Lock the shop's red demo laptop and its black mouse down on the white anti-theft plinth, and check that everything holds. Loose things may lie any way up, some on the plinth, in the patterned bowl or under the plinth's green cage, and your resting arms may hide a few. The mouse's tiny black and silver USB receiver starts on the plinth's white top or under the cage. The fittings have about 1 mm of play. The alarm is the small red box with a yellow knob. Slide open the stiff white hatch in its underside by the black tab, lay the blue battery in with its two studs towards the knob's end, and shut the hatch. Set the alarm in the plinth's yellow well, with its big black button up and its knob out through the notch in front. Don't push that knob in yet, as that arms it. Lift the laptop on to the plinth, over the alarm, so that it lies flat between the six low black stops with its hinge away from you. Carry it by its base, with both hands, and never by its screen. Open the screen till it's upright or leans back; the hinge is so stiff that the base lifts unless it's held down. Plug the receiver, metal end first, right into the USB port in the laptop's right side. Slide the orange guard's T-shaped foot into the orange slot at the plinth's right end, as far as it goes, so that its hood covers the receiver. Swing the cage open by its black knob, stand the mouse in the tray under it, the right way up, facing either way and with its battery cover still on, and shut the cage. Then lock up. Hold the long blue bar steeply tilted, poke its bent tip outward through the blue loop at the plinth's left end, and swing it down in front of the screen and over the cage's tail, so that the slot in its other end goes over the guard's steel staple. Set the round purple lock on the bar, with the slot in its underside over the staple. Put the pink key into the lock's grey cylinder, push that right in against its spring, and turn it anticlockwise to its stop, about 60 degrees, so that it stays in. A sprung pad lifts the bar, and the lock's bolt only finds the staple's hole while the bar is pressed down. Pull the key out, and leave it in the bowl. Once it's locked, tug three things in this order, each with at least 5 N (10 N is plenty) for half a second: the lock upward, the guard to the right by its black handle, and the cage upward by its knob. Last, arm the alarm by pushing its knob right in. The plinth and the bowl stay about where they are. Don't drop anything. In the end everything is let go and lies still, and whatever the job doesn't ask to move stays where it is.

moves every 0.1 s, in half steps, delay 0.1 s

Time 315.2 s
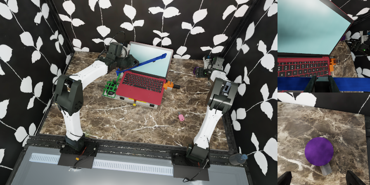C557 R614716432497571570600500505080 L500677414570552549569432474016

L519520537502488498490
L520520543502488498490
L518520547504486498490
L514520545504488498490
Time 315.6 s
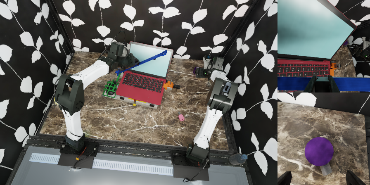C557 R614716432497571570600500505080 L501677417566553553571432480016

L507522540504494500490
L509522535
L511524531
L509524531506502500490
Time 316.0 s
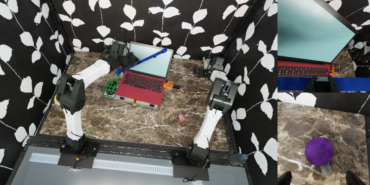C557 R614716432497571570600500505080 L501677419564553555571432483016

L505524532506504500490
L501524534506504500490
L499524534506502500490
L499524532506504500490
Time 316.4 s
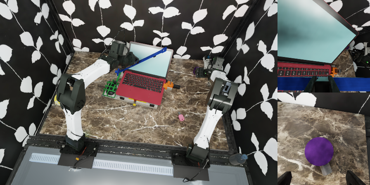C557 R614716432497571570600500505080 L499677420563553556571432484016

L504524528506504500490
L508524525506506500490
L510522523506506500490
L512524523506506500490
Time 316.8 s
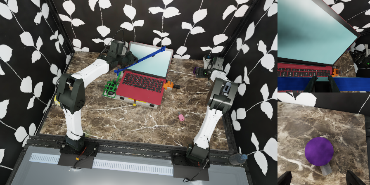C557 R614716432497571570600500505080 L498677421563553557572432484016

L512524523506506500490
L512522523506506500490
L512522519504506500490
L509520511
L506518503
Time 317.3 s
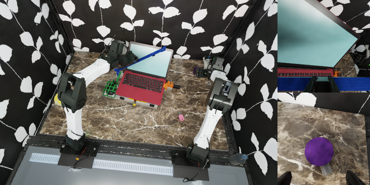C557 R614716432497571570600500505080 L499679424563552558572433481016

L506512500
L510508495
L513500493500504496490
L517492491501506494490
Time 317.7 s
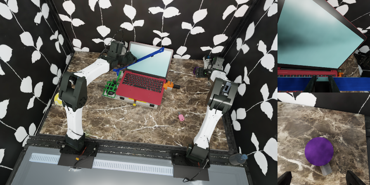C557 R614716432497571570600500505080 L497681425562553558573434483016

L517492491501504494490
L517492491501504494490
L515492491501504494490
L515492491500504496490
L513492491500504496490
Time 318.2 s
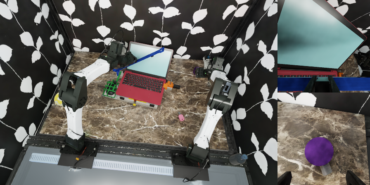C557 R614716432497571570600500505080 L497681425562553558573434483016

L513492491
L513492491
L498480494497504490490
L482470499497504484490
L468458503494504480490
L458450505494504474490
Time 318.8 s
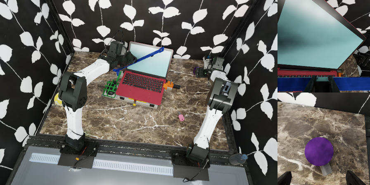C557 R614716432497571570600500505080 L496680426564551557571431483016

L450446506494504474490
L447442508496502476490
L443440509498500478490
L439436511498498480490
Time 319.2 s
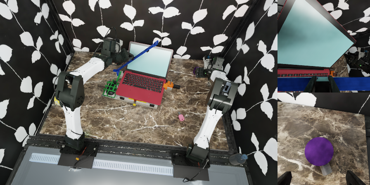C557 R614716432497571570600500505080 L491676427572545553560422486016

L435432511501498482490
L429426512501496484490
L425422514503494484490
L421414519503492484490
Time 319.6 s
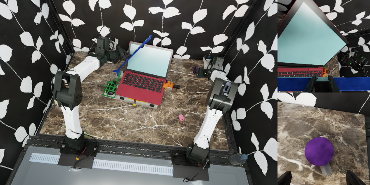C557 R614716432497571570600500505080 L486673428578540549551415488016

L419410521505490486490
L417406521505488486490
L414408523505486488490
L408410526505484488490
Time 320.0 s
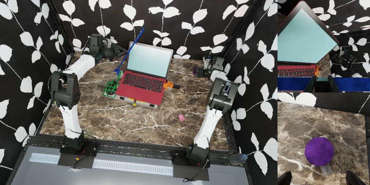C557 R614716432497571570600500505080 L481668428583532545540409492016

L406410528507484487490
L406408528511484489490
L408410528511484489490
L408410530513484491490
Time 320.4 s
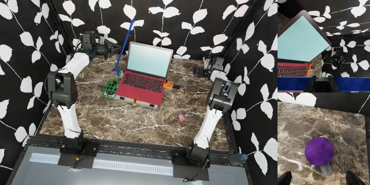C557 R614716432497571570600500505080 L473662430586526544530405498016

L416406531513486491490
L424406530515490493490
L458422524514500497490
L488450519510508503490
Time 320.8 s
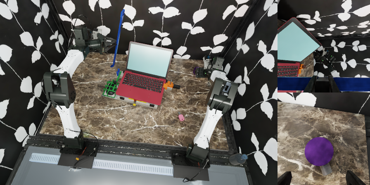C557 R614716432497571570600500505080 L468649431589517542521402494016

L507482515505514508490
L513502513503514510490
L503508512505510510490
L489514513507504509490
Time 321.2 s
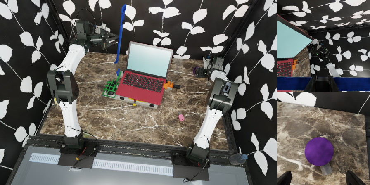C557 R614716432497571570600500505080 L475647431595515528518402492016

L477514516509500509490
L471512518511498511490
L474510520513498511490
L472506520513494511490
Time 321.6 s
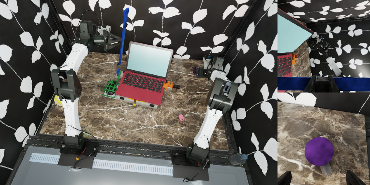C557 R614716432497571570600500505080 L477650430597515520517402492016

L467508519511492511490
L462510521511488509490
L458510524513488509490
L458510526513486509490
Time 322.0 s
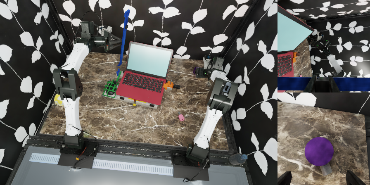C557 R614716432497571570600500505080 L478651430597515517516402491016

L458512528511486511490
L458512528511484511490
L458510528509484511490
L458506528511484511490
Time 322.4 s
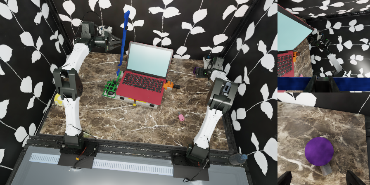C557 R614716432497571570600500505080 L478652429598515516516402490016

L458504528511484509490
L462502525509484509490
L470502523509486509490
L483500515507490507490
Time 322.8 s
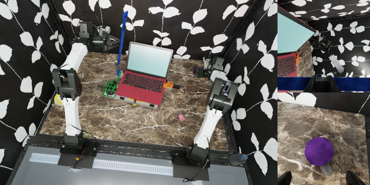C557 R614716432497571570600500505080 L473653432596517521520403489016

L499500506504496504490
L504504502
L504504500
L502502500
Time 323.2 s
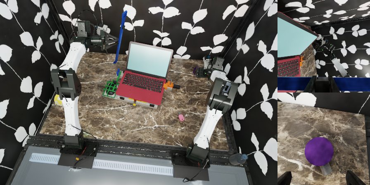C557 R614716432497571570600500505080 L472652433595518524522403487016

L504502500
L504502498
hold
hold
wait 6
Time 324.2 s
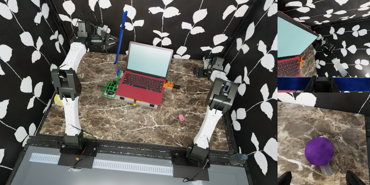C557 R614716432497571570600500505080 L473653433595518524522403488016

hold
hold
L525502484507500507490
L550506468511500517490
L571506456518500525490
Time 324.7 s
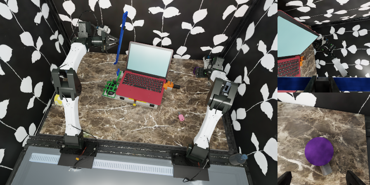C557 R614716432497571570600500505080 L475657432595521523523403489016

L576494448527500530490
L566480444535498529490
L552482450537494529490
L545494458535492529490
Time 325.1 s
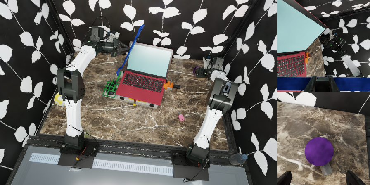C557 R614716432497571570600500505080 L490662423593532520535408483016

L547504466537492529490
L548508470537492529490
L548512470537492529490
L542506476536492525490
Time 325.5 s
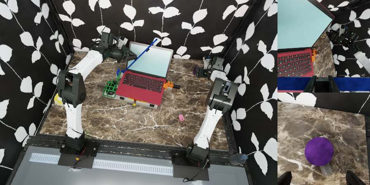C557 R614716432497571570600500505080 L500671415587543522548416475016

L533496483536492523490
L520484494534492517490
L504482502531492511490
L493480507529492508490
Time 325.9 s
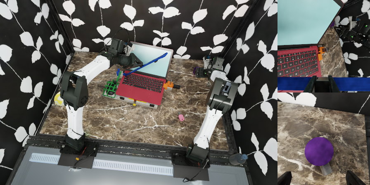C557 R614716432497571570600500505080 L507678411583551525556423469016

L489482509527492506490
L487486511523492506490
L487490513521492506490
L487494515521494508490
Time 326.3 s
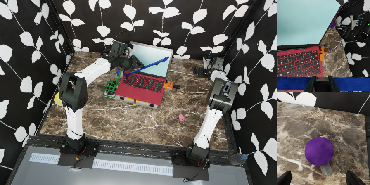C557 R614716432497571570600500505080 L508679409582551528557425466016

L487498513519494508490
L487502513519496508490
L485504515517496507490
L485502517517494507490
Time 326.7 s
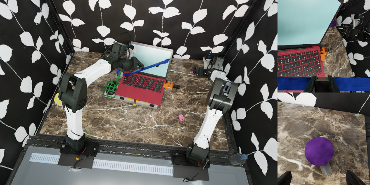C557 R614716432497571570600500505080 L508680408581551528558427464016

L485502517515494507490
L486502519515494507490
L486500519513494507490
L484500519513494507490
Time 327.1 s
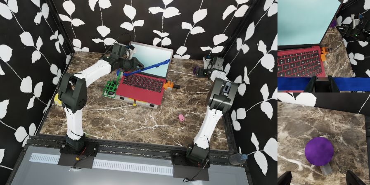C557 R614716432497571570600500505080 L508680408581551529558427464016

L484500519513494507490
L487496517510496505490
L491492513508498501490
L497488506
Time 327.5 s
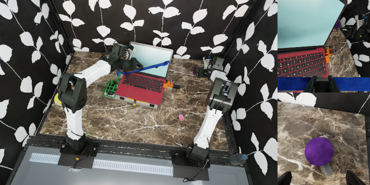C557 R614716432497571570600500505080 L506681410578552533562432461016

L502488500
L504490498
L504492496
L504492496
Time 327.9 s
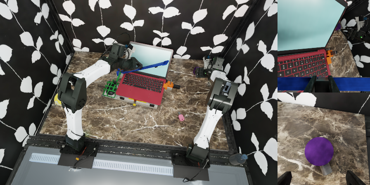C557 R614716432497571570600500505080 L506681411579552534562432461016

L504492496
L504494496
L504492496
L502494498
L502494498
L502494498
L502494498
L502494498
L500494500
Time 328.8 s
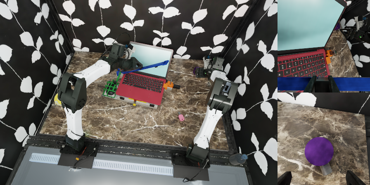C557 R614716432497571570600500505080 L506681411579551533561431461016

L500494500
L500496500
L500496500
L500496500
L500496500
L500496500
L500496500
L500496500
L492500503502498502490
L485502507
L484508505502500504490
L484514503504500506490
L486516501504500506490
L490518499502500506490
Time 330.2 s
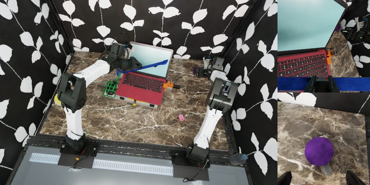C557 R614716432497571570600500505080 L505681411579551534562432461016

L488516499
L484514501
L482514503
L480514502
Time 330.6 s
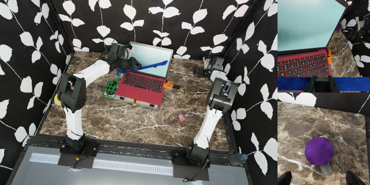C557 R614716432497571570600500505080 L504681412578552534562432460016

L480512500
L480512498
L483512493
L485512487
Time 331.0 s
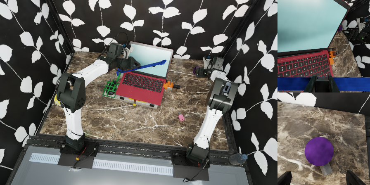C557 R614716432497571570600500505080 L502681412578551535562432460016

L489514483
L490514481
L492512481
L493512483
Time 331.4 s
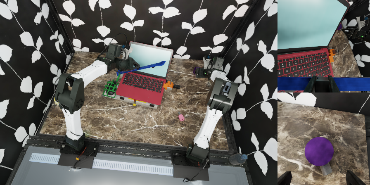C557 R614716432497571570600500505080 L501681410578552535562433460016

L493512489
L493512491
L493512493
L493512493
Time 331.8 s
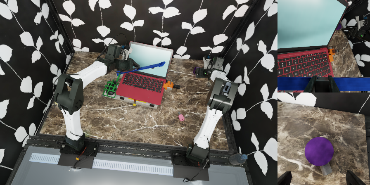C557 R614716432497571570600500505080 L501681410579551535562433460016

L493512493
L493512493
L494512495
L494512495
L494512497
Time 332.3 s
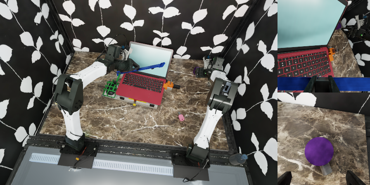C557 R614716432497571570600500505080 L501681409579551535562433458016

L494510499
L494508500
L496508498
L496508498
L496508498
L496508498
L498506498
L498508498
L498506498
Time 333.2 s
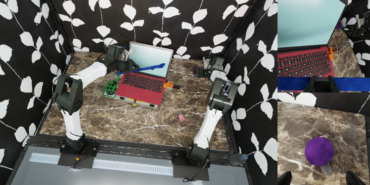C557 R614716432497571570600500505080 L501682409579551535562434458016

L498506498
L498506498
L498506498
L498506498
L498504498
hold
L500504498
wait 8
L502504506498494500490
L505506514498490500490
L506504520498486500490
L506504524498482498490
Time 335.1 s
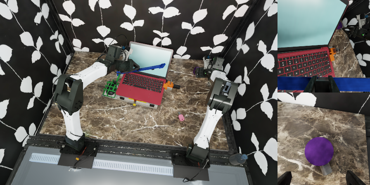C557 R614716432497571570600500505080 L502682409577552536563434459016

L506504528498482498490
L506504530498480498490
L507506532498480500490
L505506534498480500490
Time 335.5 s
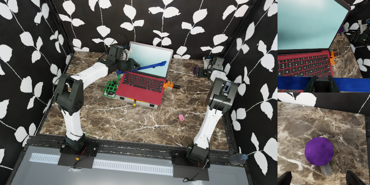C557 R614716432497571570600500505080 L503681411575551542566434464016

L505510536498480500490
L503516538498482500490
L503520538498482500490
L503522538498482500490
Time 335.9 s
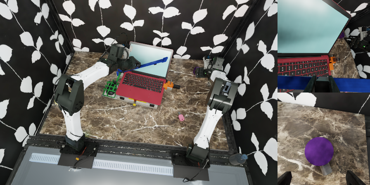C557 R614716432497571570600500505080 L503679413572551547567433469016

L505524538498482500490
L503524540498482500490
L502522544498478500490
L500522548498478500490
